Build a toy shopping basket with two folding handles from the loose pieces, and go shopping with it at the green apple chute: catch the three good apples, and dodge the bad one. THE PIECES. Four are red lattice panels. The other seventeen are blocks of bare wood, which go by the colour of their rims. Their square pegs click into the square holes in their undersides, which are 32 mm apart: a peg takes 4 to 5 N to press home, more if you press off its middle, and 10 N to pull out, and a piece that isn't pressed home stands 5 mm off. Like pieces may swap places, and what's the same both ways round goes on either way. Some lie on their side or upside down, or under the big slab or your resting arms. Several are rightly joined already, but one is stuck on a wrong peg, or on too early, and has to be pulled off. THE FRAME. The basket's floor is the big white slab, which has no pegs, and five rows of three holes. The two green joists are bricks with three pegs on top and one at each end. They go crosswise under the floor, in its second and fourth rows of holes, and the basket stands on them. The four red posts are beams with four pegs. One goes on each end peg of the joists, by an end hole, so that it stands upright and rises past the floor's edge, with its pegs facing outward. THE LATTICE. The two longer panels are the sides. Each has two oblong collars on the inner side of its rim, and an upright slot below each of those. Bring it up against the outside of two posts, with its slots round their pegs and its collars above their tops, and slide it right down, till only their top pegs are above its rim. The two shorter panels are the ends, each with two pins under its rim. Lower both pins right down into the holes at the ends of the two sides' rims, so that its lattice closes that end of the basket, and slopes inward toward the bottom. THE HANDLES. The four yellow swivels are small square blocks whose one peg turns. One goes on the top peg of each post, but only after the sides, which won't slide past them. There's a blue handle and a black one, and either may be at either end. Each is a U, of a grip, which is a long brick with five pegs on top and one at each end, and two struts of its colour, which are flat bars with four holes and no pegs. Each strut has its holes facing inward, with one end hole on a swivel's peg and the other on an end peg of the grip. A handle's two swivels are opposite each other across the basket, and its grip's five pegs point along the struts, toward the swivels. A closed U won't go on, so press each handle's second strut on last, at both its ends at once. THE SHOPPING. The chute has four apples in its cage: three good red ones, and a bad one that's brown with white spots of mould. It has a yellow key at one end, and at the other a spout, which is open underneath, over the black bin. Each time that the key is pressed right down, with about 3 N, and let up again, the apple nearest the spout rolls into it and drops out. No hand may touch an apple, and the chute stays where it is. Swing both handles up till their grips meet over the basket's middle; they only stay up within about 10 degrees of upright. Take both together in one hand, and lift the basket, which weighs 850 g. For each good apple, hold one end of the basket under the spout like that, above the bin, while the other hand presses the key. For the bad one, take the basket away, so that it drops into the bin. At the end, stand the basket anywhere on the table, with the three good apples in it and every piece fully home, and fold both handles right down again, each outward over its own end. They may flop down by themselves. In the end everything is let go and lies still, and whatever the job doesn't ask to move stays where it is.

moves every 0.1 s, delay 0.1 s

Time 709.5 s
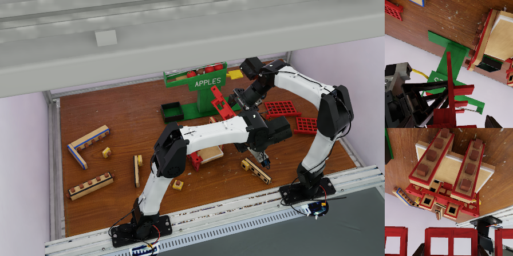C548 R539741484440579489552528419047 L548734459491563577417538459062

R499507499 L496495508501500496500
R500507500 L496493508501500496500
R500507500 L496493507501500496500
R499507499 L496494505501500496500
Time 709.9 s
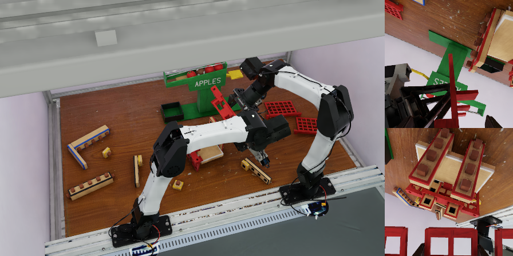C548 R539741484440579489552528419047 L548735461491562578417539459062

R500507499 L496493503501500496500
R500507500 L496492502501500496500
R499507499 L496490502501500496500
R500507499 L495490502501500497500
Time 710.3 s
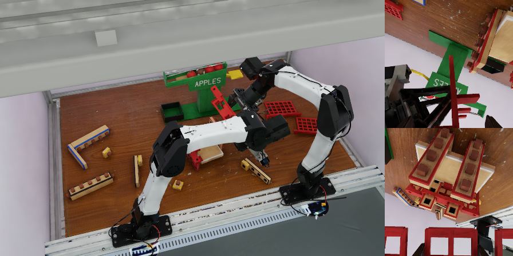C548 R539741484440579489552528419047 L548736462491562578417539460062

R500507500 L495491502
R500507499 L495491502500500497500
R499507499 L495491502500500497500
R500507500 L495491502500500497500
R500507500 L495491502500500497500
R500507499 L495491502500500497500
R499507500 L496492501500500497500
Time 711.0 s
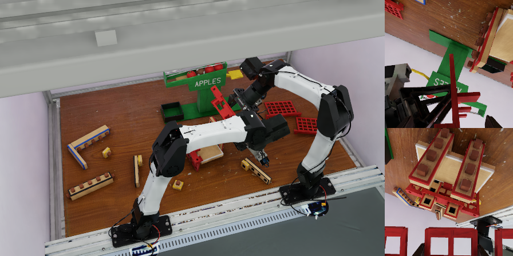C548 R539741484440579489552528419047 L548735462492562578417540460062

R500507500 L499496500
R500507500
R499507500 L502504499
R499507499 L502504499
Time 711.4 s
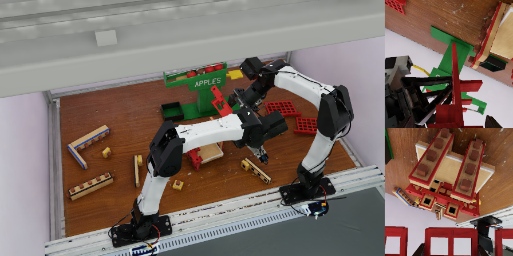C548 R539741484440579489552528419047 L547732462493561579418542460062

R500507500 L502504499
R500507500 L502504499
R500507500 L502504499
R500507500 L501503499
R499507499 L501503499
R500506499 L501503500
R500505499 L501502500
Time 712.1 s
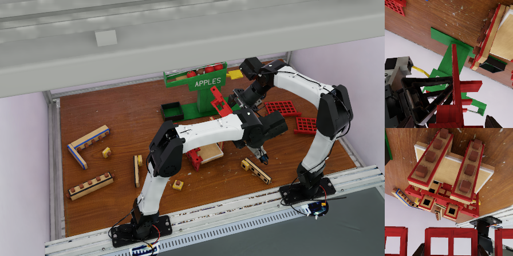C548 R539742484440579488552527419047 L547733462493562578418542460062

R500503499
R500503499
R500503499 L501502500500500500460
R500503499 L500502500500500500460
